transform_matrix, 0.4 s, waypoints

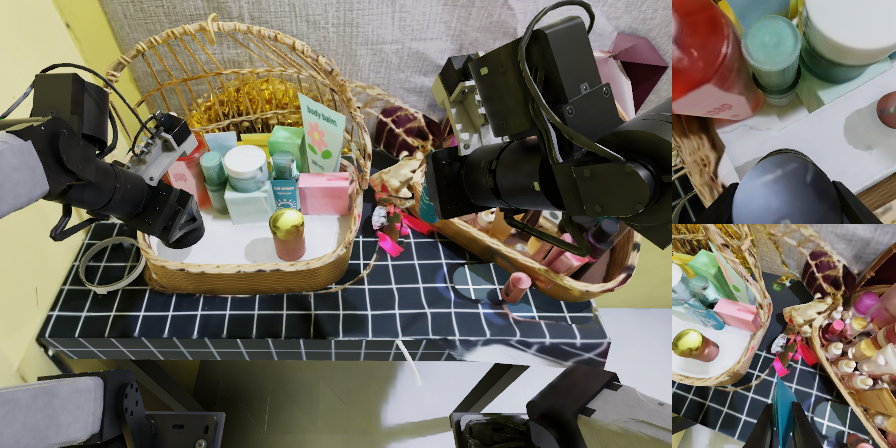R 242 -119 218, 67 24 -70, 31 -95 -2, 14. L 284 234 111, 47 -23 -85, -47 -88 -2, 65. Camera -90 0 551, 62 1 -78, 1 -100 0
right matrix: 0.676 0.312 0.668 0.242 0.203 -0.950 0.238 -0.119 0.709 -0.025 -0.705 0.218; gripper: 0.014
left matrix: 0.745 -0.471 0.473 0.284 -0.410 -0.882 -0.233 0.234 0.527 -0.020 -0.850 0.111; gripper: 0.065

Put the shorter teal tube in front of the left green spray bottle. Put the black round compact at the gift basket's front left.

right matrix: 0.663 0.208 0.719 0.259 0.139 -0.978 0.154 -0.065 0.736 -0.002 -0.677 0.207; gripper: 0.000
left matrix: 0.730 -0.502 0.464 0.282 -0.424 -0.865 -0.270 0.231 0.536 0.001 -0.844 0.073; gripper: 0.052
